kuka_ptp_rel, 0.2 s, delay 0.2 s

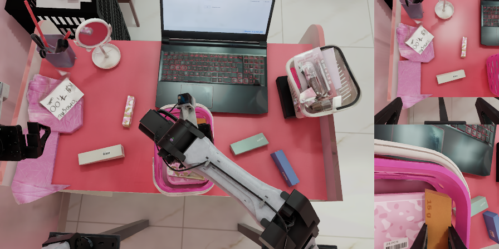R joints 52 125 111 -74 30 42, 328 -21 114, 41 -28 -87, 9 -93 34, 25. L joints 13 76 97 -83 7 11, 273 353 307, 49 -1 -87, 1 -100 2, 95. Camera 144 -8 844, 27 4 -96, 4 -100 -3

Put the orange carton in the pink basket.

R: PTP_REL {A1 -0.10, A2 0.25, A3 0.45, A4 -0.28, A5 -0.04, A6 -0.02}
R: GRIP(21.4)
